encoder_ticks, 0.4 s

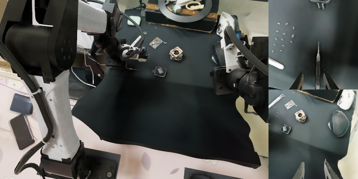R joints 4 81 34 -9 -10 -10, 321 -147 166, 54 21 -82, 31 -95 -4, 33. L joints 0 129 72 -31 12 87, 384 165 36, 5 -21 -98, -100 -4 -4, 34. Camera 60 6 681, 32 15 -94, 18 -98 -9
2094,2974,2435,1943,1937,1931,33,2044,3519,2872,1698,2188,3043,34

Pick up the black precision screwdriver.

2094,2974,2435,1943,1937,1931,34,2038,3550,2872,1707,2187,3043,34
